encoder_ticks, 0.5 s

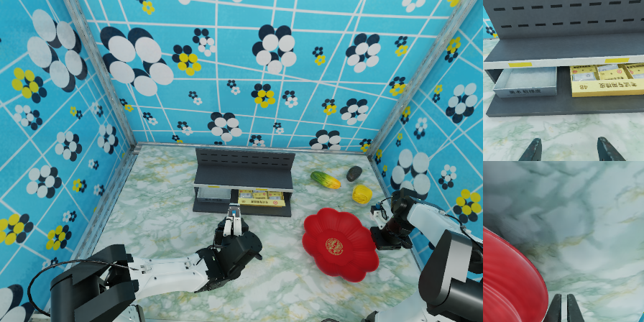R joints -23 97 62 -53 6 -24, 266 -437 45, -1 -11 -99, 3 -99 11, 4. L joints -60 90 41 11 -52 -31, 300 61 121, 92 -1 -39, -2 -100 -2, 46. Camera -51 45 797, 67 0 -74, 3 -100 3
1790,3150,2753,1447,2117,1772,4,1371,3073,2509,2170,1454,1692,46

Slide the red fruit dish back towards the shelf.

1849,3127,2725,1446,2118,1839,3,1371,3073,2509,2170,1454,1692,45
